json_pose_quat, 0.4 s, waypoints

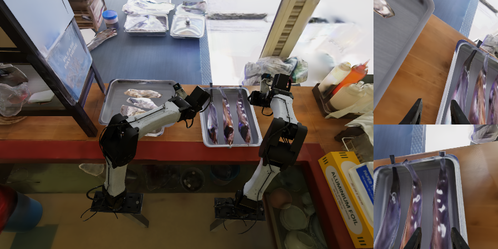R 486 -335 154, 63 22 -75, 6 -97 -23, 37. L 415 -21 165, 71 1 -70, 37 -85 37, 36. Camera -165 -19 898, 54 0 -84, 5 -100 3
{"right": {"position": [0.486, -0.335, 0.154], "rotation": [0.119, -0.935, 0.012, -0.334], "gripper": 0.037}, "left": {"position": [0.415, -0.021, 0.165], "rotation": [0.103, 0.886, 0.255, 0.374], "gripper": 0.036}}

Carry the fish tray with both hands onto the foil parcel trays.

{"right": {"position": [0.487, -0.386, 0.096], "rotation": [0.171, -0.927, 0.015, -0.333], "gripper": 0.038}, "left": {"position": [0.439, -0.074, 0.100], "rotation": [0.070, 0.911, 0.108, 0.391]}}
